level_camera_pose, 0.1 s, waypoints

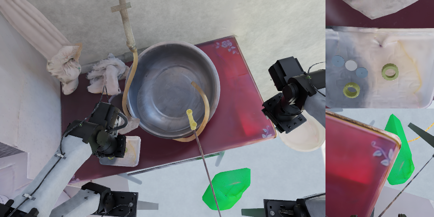R 242 725 249, -3 100 3, 51 4 -86, 36. L -268 777 192, -2 100 7, 100 3 -6, 42. Camera 855, -13 91 39, 99 14 0
R561681312497600503551504414036 L433694298498600507600503494042

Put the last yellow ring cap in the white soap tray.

R561681312498600503551504414055 L432683300499599511600501495055
